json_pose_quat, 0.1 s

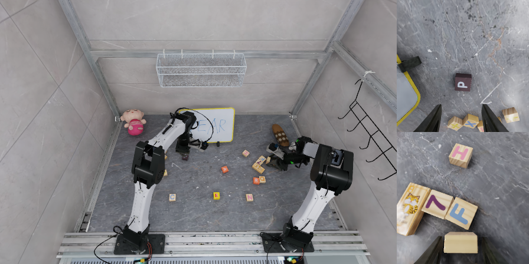R 381 -326 14, 30 62 -73, 90 -44 0, 48. L 410 129 74, 3 -1 -100, -98 17 -3, 51. Camera -124 72 884, 63 -1 -77, -1 -100 1
{"right": {"position": [0.381, -0.326, 0.014], "rotation": [0.196, -0.789, -0.492, -0.311], "gripper": 0.048}, "left": {"position": [0.410, 0.129, 0.074], "rotation": [0.010, -0.642, 0.766, -0.013], "gripper": 0.051}}

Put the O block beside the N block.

{"right": {"position": [0.382, -0.321, 0.016], "rotation": [0.209, -0.786, -0.487, -0.319], "gripper": 0.049}, "left": {"position": [0.410, 0.131, 0.049], "rotation": [0.002, -0.624, 0.781, 0.005], "gripper": 0.052}}
